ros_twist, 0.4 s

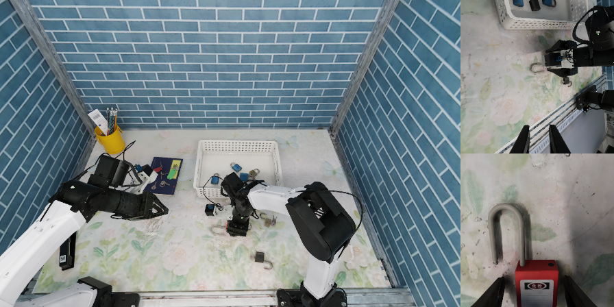R 252 -80 15, 3 22 -98, 99 -17 -1, 66. L 208 133 210, 20 -63 -75, -20 -78 60, 21. Camera -130 -51 868, 64 -2 -77, -1 -100 1

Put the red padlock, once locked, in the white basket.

right_twist: {linear: {x: -0.002, y: 0.001, z: -0.002}, angular: {x: -0.01, y: 0.00, z: 0.02}}
right_gripper: {position: 0.004}
left_twist: {linear: {x: 0.000, y: 0.000, z: 0.000}, angular: {x: 0.00, y: 0.00, z: 0.00}}
left_gripper: {position: 0.021}
